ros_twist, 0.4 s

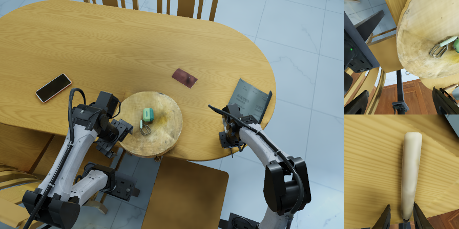R 321 -116 14, 4 -4 -100, 47 -88 5, 30. L 144 277 162, 3 -23 -97, 96 -25 9, 87. Camera -4 32 967, 36 12 -92, 32 -95 0

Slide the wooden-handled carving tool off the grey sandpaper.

right_twist: {linear: {x: 0.004, y: 0.003, z: -0.003}, angular: {x: -0.33, y: 0.59, z: -0.01}}
right_gripper: {position: 0.031}
left_twist: {linear: {x: 0.000, y: 0.000, z: 0.000}, angular: {x: 0.00, y: 0.00, z: 0.00}}
left_gripper: {position: 0.087}
